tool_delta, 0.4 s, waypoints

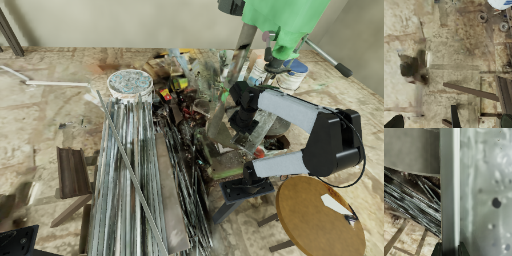R 280 544 481, 20 95 23, 79 -2 -62, 14. L -586 336 310, -12 89 44, 96 -1 28, 92. Camera 569, 10 75 65, 99 -14 0

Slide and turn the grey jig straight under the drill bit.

R510472499499501514486 L500500500500500500500
